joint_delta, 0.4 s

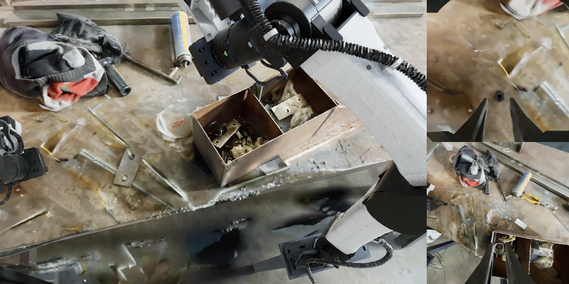R joints 35 97 116 -70 6 7, 352 -88 325, 57 27 -77, 44 -90 1, 19. L joints 5 90 48 -19 0 0, 360 346 49, 49 5 -87, 10 -99 0, 37. Camera 3 -6 700, 43 -14 -89, -23 -97 4

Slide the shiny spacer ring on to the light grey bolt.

R562561553489512523496 L501501502492506502499
